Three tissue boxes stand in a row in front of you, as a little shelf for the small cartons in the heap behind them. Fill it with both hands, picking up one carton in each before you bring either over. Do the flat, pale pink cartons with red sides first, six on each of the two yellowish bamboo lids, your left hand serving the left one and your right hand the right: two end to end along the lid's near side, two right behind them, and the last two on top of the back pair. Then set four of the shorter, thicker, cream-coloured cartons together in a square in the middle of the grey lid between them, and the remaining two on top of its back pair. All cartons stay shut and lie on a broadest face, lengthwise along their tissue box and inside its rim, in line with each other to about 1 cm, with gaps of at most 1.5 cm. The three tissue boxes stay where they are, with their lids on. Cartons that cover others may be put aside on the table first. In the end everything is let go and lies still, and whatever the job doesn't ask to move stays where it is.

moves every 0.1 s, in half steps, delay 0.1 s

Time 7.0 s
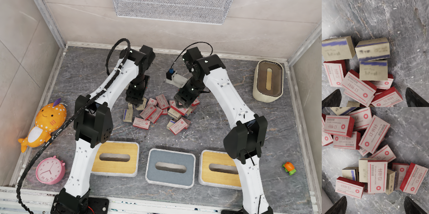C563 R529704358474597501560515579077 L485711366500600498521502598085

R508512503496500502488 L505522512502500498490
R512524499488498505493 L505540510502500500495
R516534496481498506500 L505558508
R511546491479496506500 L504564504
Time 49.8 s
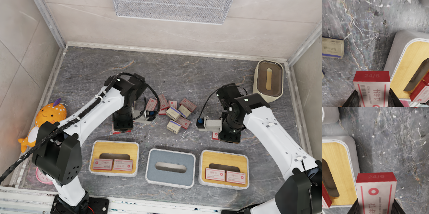C563 R565700319503600502516498599037 L470702329486599497502498400038

R494506501496488504490 L505478506508530497490
R494506499496492504490 L504482504508516497490
R494506499496496504490 L504482502508510497490
R494506499496498504490 L504482500508506497490
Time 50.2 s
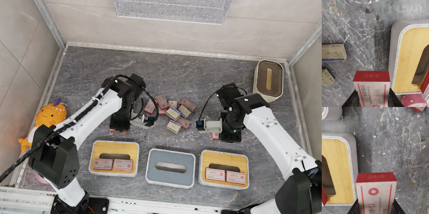C563 R565700319502600502511498599037 L470702329487599499491498400038

R496506498 L504482500506502497490
R496506498 L504488500
R498506498 L502494500
R500506500
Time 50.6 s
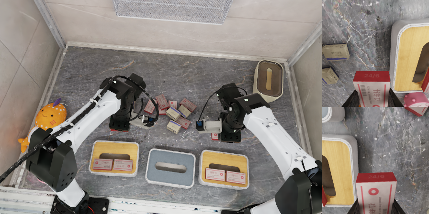C563 R564700319500600501510499600037 L470700329488599502489501401038

R500504500
hold
hold
hold
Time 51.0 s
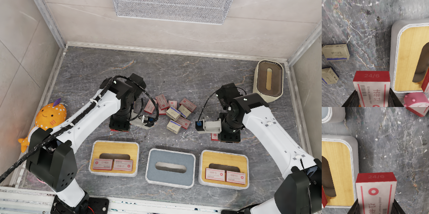C563 R564701319501600500510499600037 L470700329488599502489501401038

hold
R496500480 L504494481
R492500463 L508492461502500498490
R487500433500504500490 L511496432502498498490
R479492420506506501490 L511504410498494498490
R478498424508508503490 L511524414496490498490
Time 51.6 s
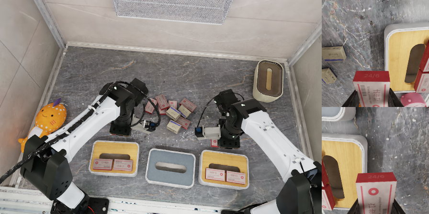C563 R563703310502600497510503599037 L472698321489599505488503401038

R481512438508510503490 L512538426496488500490
R486526459506510503490 L508550447496486500490
R487534475506510503490 L511552467498488498490
R489530493508508503490 L508550485500490496490
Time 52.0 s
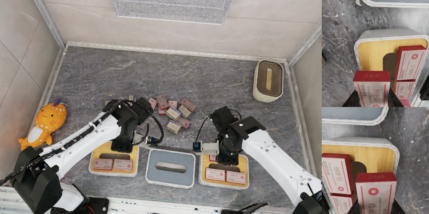C563 R561708300502600496513504599037 L473703310487599502491501400038

R488524503511506505490 L510546495499492494490
R489514507511502505490 L510538497501496494490
R488510505509502505490 L510532497499498494490
R488504501508500503490 L509526493
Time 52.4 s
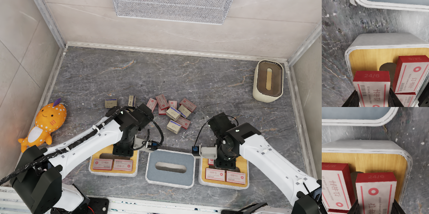C563 R561713299502600497515503599037 L473708309487599503493502400038

R490502497506500503490 L507522489
R490498497506500503490 L507518489
R494494499506500503490 L503516490
R492492501506500503490 L503512492
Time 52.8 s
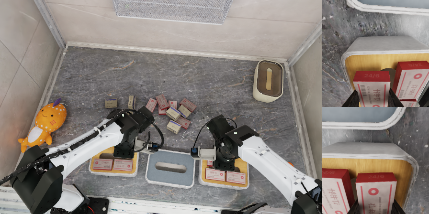C563 R561715298502600497515502599037 L474710309488599503493502400038

R494490501506500503490 L503512492
R494490501506500503490 L503512494
R494490499506500503490 L501512494
R494490501506500503490 L501512494
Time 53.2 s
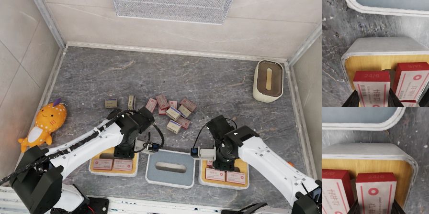C563 R560714298501600498515502599037 L474710308488599503493502400038

R494492501 L501512494
R496496500502500500514 L501508494498498498514
R498500500500500500505 L502506498500498498506
hold
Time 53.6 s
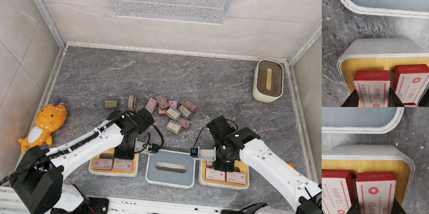C563 R560713298500600500515500599046 L474711308489599502494501400047

hold
hold
hold
hold
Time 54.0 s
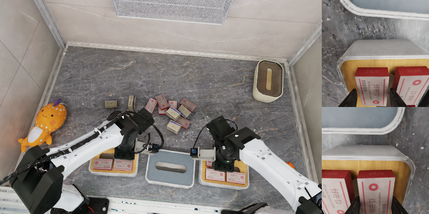C563 R560713298500600500515500599042 L474711308489599502494502400044

R504476496 L495472494498502502500
R505452491498500498500 L493444491
R500426520500510502500 L509422509500482496500
R497410549503518506500 L525410532501464490500
R496438593503534508528 L543442566499426486532
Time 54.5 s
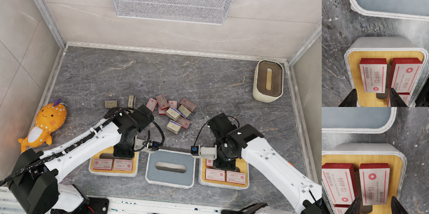C563 R558704302498600503517497598042 L477701310493600504499504400044

R500478619497548508528 L552480589493396487532
R500512637493554509514 L555516605491376487517
R495520645497558510500 L562526610494368485500
R490516656505558512500 L568522613502364482500
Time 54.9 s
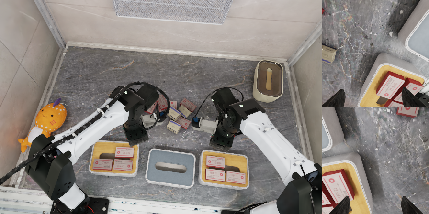C563 R559703323495600502542500591070 L485700324499600500550501414075

R487512660509556513500 L573520621508360479500
R489510640507548511500 L572524629512358483500
R492510619505538510500 L569530636515356486500
R497508571503524506500 L567534636515358492500
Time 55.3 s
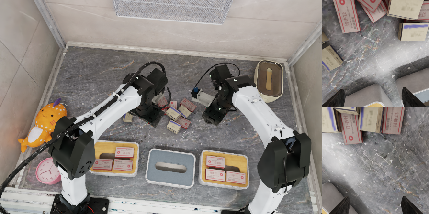C563 R556704346491599509563498578070 L498703342506600507593497463075

R501506532498514504500 L560538632514360499500
R505506506496508500500 L551532623514382501500
R504504504 L542528610514404501500
R505504506 L517520565509438505500
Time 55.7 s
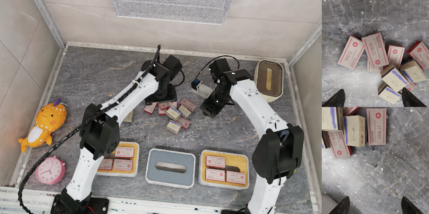C563 R556705349490599509566499575070 L510707364506598518597491522075

R505504508 L497516526505462510500
R503504506 L482516500499480512500
R502506504 L482516500499490512500
R502504500 L486514505501494510500
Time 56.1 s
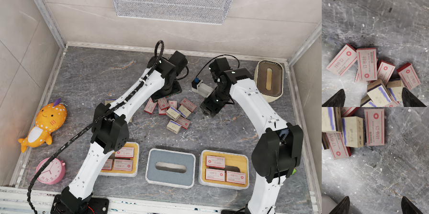C563 R556705350491599509567500574070 L511707366503598519593490536075

L486514505501496510500
L491514507501498508500
L495512507501500506500
L498510504
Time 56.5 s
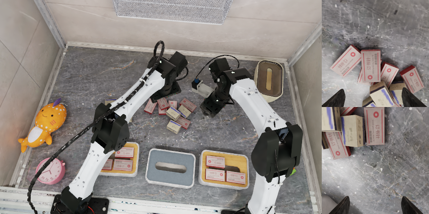C563 R556705350491599509567500574070 L510708367499598520592493538075

L498504502
hold
hold
hold
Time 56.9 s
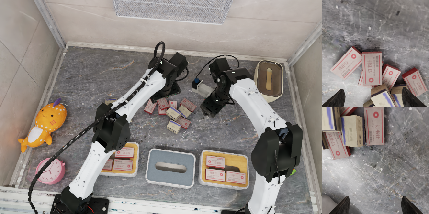C563 R556705350491599509567500574070 L509709367498598520592494538075

L504504502500502500490
L504512504502502502490
L504534504496502504495
L505554506491502507500
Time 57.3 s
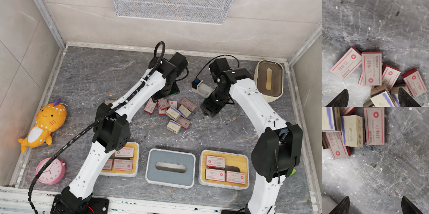C563 R556705350491599509567500574070 L510710367498598520592494538066

L503568506491502507500
L500568502490502505500
L494550497492502505500
L494538499494500503500
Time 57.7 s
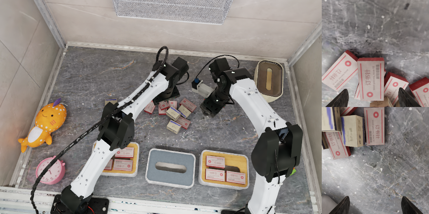C563 R556705350491599509567500574070 L510719368494599516593499538066

L494534501494500503500
L494532499494500503500
L496526498
L498518500
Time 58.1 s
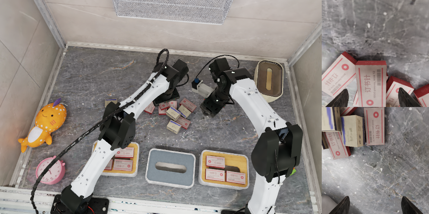C563 R556705350491599509567500574070 L510722368493599514593501537066

L498512500
L496512500
L496512500
L496514500
L498512498496502500486
L498512496496502500486
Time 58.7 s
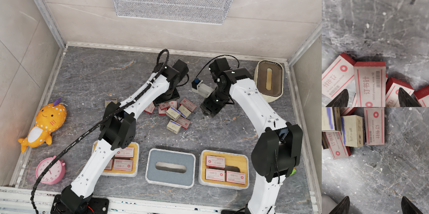C563 R556705350491599509567500574070 L510723368493599514593501537060

L500508496498500500462
L500502498498500498469
L502478500502500496484
L502460500504500496485
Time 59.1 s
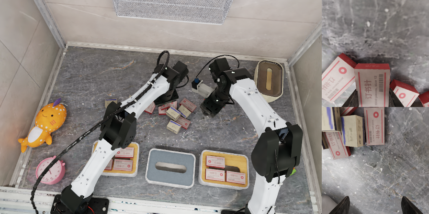C563 R556705350491599509567500574070 L510724367492599513593502536038

L500432500507506493485
L498404498509512491490
L487376487509546493490
L476354480511578493490
L449370453508608497490
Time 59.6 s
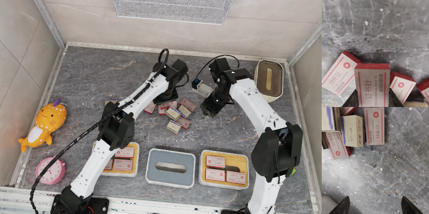C563 R556705350491599509567500574070 L508716365495599513598502520038

L433400435504626498490
R472502503 L426432423504640498490
R442504506 L432448427505648493490
R400508508 L439456432509654489490
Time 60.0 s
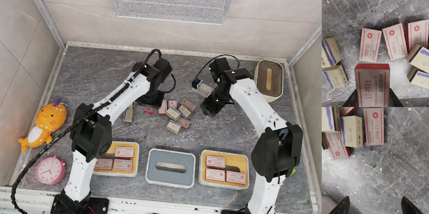C563 R555704351491599510568499573070 L493707351500600508592503460037

R366518504 L441458434513658487490
R353524499492502499500 L436458428512660485490
R357524501492504499500 L431460421512660485490
R386520502494508499500 L436460424510640485490
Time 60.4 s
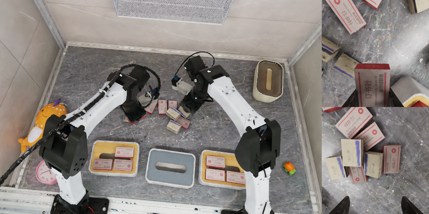C563 R531705355489599511565499576070 L478705338508600502541498409037

R407518498494508497500 L442460428511622487490
R451516491492508497500 L471466453509584489490
R481516488491508495500 L491472471505552489490
R502518482491506495500 L506478485503528490490
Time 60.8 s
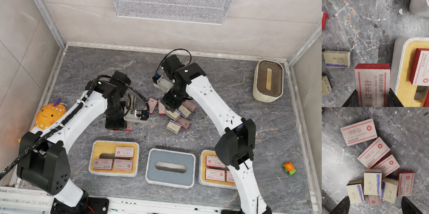C563 R519706356488599512566499575070 L470702330511599500495500400037

R503514486493504495500 L507482489501514492490
R501514492496502496500 L507482489501508492490
R501514492496502496500 L505482491501504492490
R499514492 L505482491501502494490
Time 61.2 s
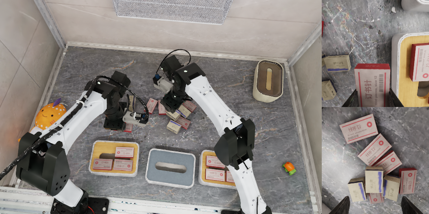C563 R519706355489599511568500574070 L471702330513599499489500401037

R499514492 L503484494
R497512494 L502490496
R496508496
R496504498
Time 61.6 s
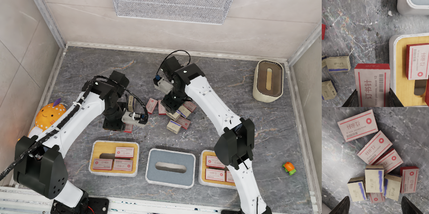C563 R520708354490599509568500573070 L471700329514599499488501401037

R496500498
R496498500
hold
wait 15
R497508506502500500490
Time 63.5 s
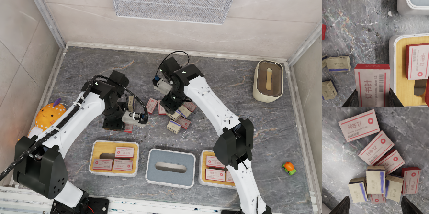C563 R519708354490599509568500573070 L471700329515599499488501401037

R493518511504500502490
R493538509502500500495
R496558504
R498568498
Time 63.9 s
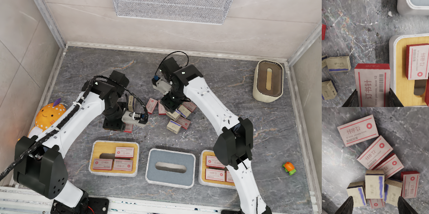C563 R518711356490599511568499573060 L471700329515599499488501401037

R498566498498500498500
R498552502
R498542500
R500534500
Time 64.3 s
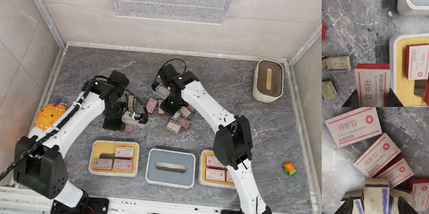C563 R518720355490599509568500574060 L471700329515599499488501401037

R500524500
R500512500
R502512498
R503512494
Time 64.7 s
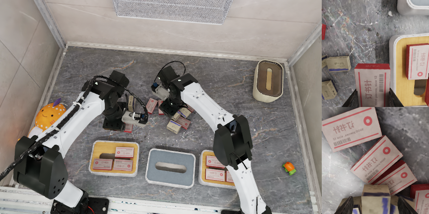C563 R518721356489599511568499574060 L471700329514599499488501401037

R505512491
R505512491496500498489
R505512491496500498489
R503508494496500498464
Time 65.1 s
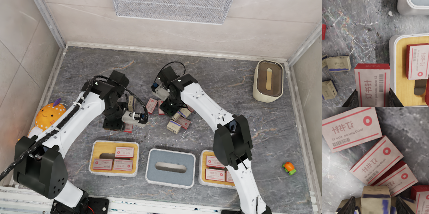C563 R518722356490599510568499574050 L471700329514599499488501401037

R504504496498500498470
R505486493496500498484
R507468491496500496485
R518438496500500500485
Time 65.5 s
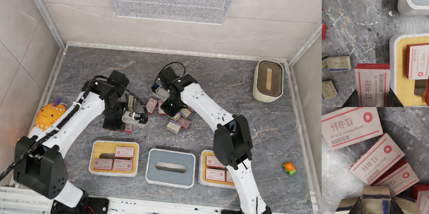C563 R519722355491599509568500574035 L471700329515599500488501401037

R527412505504502502490
R572418500506504503490
R614416498509506505490
R652438492509508505490
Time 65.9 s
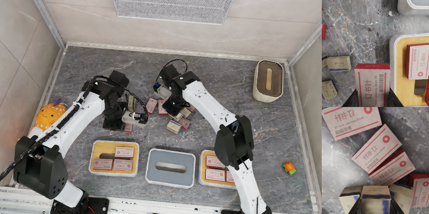C563 R526717352493600506569501572035 L471700329515599500488501401037

R655458500513508507490
R617490500511502507490
R580514500509498507490
R533504509511494507490
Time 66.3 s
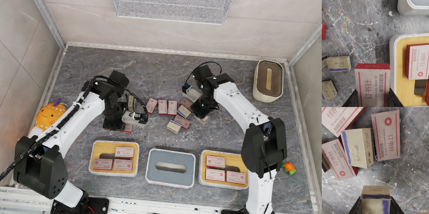C563 R551718349495600505575501566035 L471700329515599500488501401037

R505486514513492509490
R492464521515492508490
R494460519515494508490
R495462513511496507490
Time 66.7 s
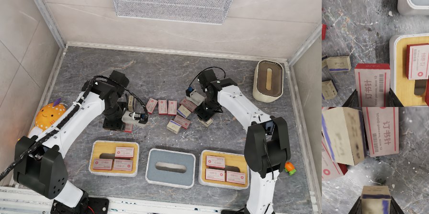C563 R552721349495600505573500568035 L471700329515599500488501401037

R495462511511496507490
R497466508509498507490
R499478506507498505490
R498492502
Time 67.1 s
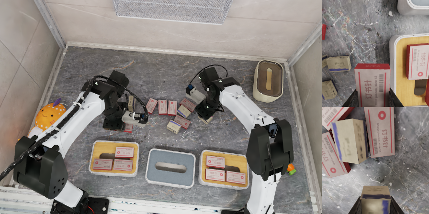C563 R551716350491599510572499569035 L471700329515599500488501401037

hold
R504506500
R504506500
R504506500
R502506500
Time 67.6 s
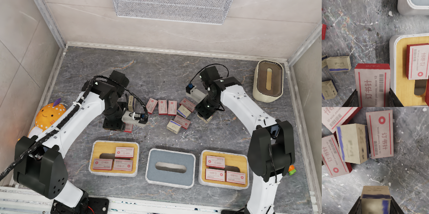C563 R551715350490599511572499570035 L471700329515599500488501401037

R502506498
R502506498
R502506498
hold
hold
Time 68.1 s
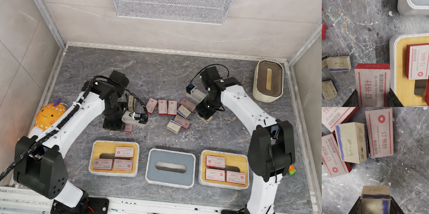C563 R551716350491599511572499570035 L471700329515599500488501401037

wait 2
R500516502
R498528502
R496540502
R496550504
R497550506
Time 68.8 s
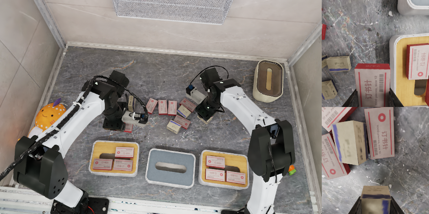C563 R551719350490599511572499570035 L471700329515599500488501401037

R496546504
R496534504
R496524504
R496518504
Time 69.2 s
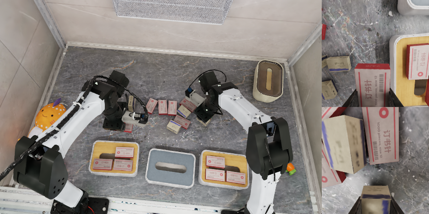C563 R551723351490599511572499570035 L471700329515599500488501401037

R498516500
R498516498496500498514
R500516496496500498514
R500516496496500498512
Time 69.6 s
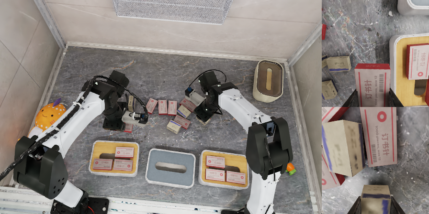C563 R551724351490599512572499570048 L471700329515599500488501401037

R498514498
R498508498
hold
R502476496498500498500
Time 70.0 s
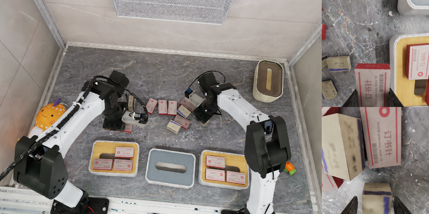C563 R551726351491599510572500570049 L471700329515599500488501401037

R505450491
R500428502500522500500
R493410513504542502500
R481418530506578503540
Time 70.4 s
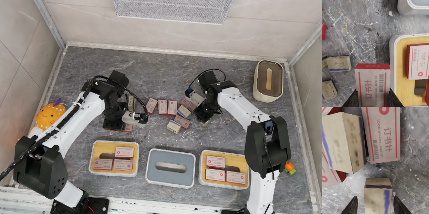C563 R551721351491599508576501565049 L471700329515599500488501401037

R474438535504608504540
R467462532500628502525
R468490523494638501505
R474506521492644499500
